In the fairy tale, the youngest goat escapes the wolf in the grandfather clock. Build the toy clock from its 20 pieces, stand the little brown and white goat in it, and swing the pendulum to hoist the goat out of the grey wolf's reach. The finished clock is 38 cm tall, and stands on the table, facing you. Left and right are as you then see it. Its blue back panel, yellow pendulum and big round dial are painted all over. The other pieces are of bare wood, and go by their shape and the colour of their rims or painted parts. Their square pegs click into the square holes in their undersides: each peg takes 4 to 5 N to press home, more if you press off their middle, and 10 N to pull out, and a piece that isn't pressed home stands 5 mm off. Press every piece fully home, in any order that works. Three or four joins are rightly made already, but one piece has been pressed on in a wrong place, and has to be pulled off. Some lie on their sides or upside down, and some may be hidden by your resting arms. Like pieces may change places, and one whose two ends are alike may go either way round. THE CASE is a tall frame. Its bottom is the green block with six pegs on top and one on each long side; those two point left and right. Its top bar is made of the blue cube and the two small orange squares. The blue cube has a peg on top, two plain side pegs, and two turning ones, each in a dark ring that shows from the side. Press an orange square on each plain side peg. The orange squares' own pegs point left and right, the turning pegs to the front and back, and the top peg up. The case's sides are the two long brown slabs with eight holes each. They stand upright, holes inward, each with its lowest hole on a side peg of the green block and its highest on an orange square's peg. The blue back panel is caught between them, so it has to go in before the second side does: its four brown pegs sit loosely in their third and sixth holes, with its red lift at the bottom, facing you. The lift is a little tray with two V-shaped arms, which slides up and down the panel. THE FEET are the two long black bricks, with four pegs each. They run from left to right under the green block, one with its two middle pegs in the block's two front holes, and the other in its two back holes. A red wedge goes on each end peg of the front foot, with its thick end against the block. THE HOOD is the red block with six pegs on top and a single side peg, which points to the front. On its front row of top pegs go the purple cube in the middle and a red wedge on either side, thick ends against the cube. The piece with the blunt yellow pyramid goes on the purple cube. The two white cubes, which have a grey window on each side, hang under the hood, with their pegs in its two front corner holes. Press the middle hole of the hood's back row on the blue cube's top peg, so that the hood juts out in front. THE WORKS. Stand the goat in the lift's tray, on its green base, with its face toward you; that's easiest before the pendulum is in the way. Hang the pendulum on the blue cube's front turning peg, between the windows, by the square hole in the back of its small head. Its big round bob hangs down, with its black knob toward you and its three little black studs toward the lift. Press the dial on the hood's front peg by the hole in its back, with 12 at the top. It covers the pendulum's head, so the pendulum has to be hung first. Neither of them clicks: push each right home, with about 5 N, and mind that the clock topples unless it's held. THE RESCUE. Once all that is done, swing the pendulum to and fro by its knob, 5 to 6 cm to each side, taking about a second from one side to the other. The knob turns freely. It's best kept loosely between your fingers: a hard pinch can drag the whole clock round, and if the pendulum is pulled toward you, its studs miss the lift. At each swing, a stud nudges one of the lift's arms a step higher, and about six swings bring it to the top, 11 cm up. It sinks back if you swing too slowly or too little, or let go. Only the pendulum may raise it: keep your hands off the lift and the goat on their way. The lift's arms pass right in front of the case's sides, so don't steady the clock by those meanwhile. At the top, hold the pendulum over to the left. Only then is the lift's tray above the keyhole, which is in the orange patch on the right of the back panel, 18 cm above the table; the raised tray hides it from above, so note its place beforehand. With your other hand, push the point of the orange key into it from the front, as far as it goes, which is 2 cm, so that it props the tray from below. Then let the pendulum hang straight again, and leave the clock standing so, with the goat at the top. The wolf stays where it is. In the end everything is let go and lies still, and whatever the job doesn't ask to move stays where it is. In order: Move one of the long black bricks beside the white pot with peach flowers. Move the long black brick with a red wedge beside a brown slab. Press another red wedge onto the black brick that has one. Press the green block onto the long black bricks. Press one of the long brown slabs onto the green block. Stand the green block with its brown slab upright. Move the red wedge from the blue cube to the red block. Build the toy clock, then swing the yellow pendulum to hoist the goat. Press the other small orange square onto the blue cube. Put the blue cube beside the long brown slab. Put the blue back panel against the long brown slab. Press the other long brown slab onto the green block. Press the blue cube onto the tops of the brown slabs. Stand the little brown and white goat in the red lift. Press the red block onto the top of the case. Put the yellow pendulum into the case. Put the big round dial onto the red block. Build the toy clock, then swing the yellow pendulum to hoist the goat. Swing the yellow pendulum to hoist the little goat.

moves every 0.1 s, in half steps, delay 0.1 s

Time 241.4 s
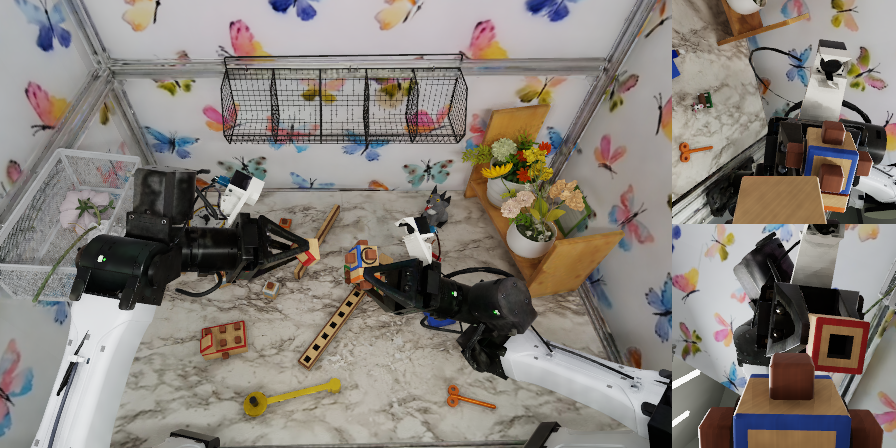C550 R507618327408461505465587533031 L486617335588538528544412482031

L455630570435444520490
L451628565435442520490
R480524523505508488490 L444626555435440520490
R462548545508514476490 L441624548436438522490
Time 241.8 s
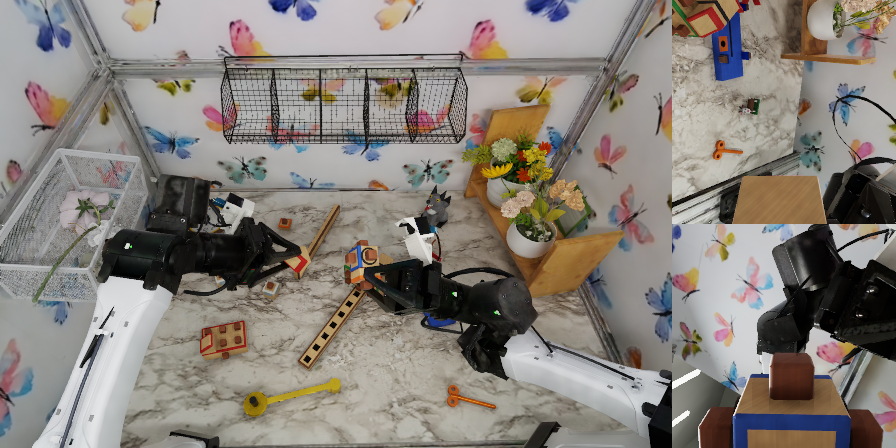C550 R507618327408461505465587534031 L481634344576555534552417518031

R441584569521522460490 L437626537436436522490
R427610586530528447490 L433628530436434522490
R427630584539526439490 L428628521438432523490
R435638574545522433490 L425628515439430525490
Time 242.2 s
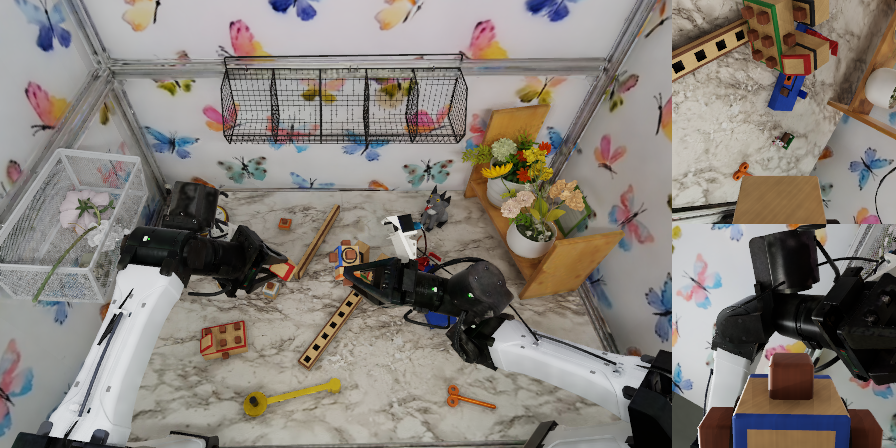C550 R500629335403476510483588543031 L473650350561571535549431553031

R445638562551516434490 L422624505440430526490
R453636553555510435490 L417624497442428528490
R462634542559502437490 L413620486444428531490
R468632534560496438490 L411618478446428532490
